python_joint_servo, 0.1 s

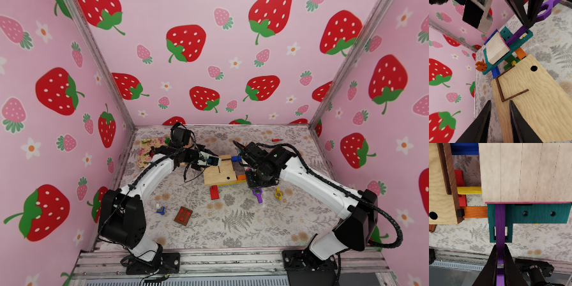R joints 43 92 86 -74 7 34, 248 -103 186, 20 3 -98, 13 -99 0, 11. L joints -19 92 74 -31 44 85, 348 63 220, 22 -81 -55, -78 20 -60, 30. Camera -107 71 893, 63 -1 -78, -2 -100 0
right.servo_j([0.753, 1.604, 1.495, -1.292, 0.125, 0.600])
right.gripper.move(0.011)
left.servo_j([-0.336, 1.614, 1.289, -0.540, 0.761, 1.477])
left.gripper.move(0.030)

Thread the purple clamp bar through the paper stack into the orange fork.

right.servo_j([0.741, 1.624, 1.511, -1.287, 0.125, 0.588])
right.gripper.move(0.000)
